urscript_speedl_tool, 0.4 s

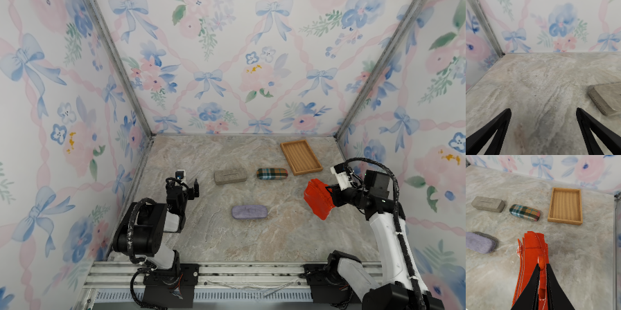R 395 692 397, -28 68 67, 93 3 36, 9. L -211 803 493, -3 31 95, 100 2 2, 93. Camera 875, 1 77 63, 100 -2 0

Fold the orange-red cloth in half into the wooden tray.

speedl(in_tool([0.003, 0.001, 0.000, 0.00, 0.00, 0.00]), a=5) # right
rq_move(253) # right
speedl(in_tool([0.000, 0.000, 0.000, 0.00, 0.00, 0.00]), a=5) # left
rq_move(0) # left
